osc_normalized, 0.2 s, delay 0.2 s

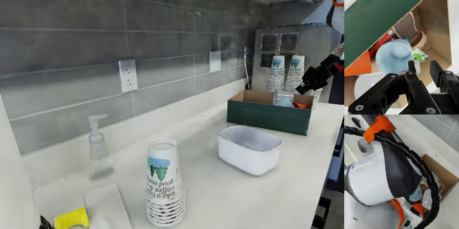R 438 -426 164, 57 37 -74, 15 84 53, 24. Camera 84 534 373, 75 -58 -32, -62 -79 -4

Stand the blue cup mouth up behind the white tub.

[-0.001, 0.002, 0.001, -0.002, -0.001, -0.005, 0.42]
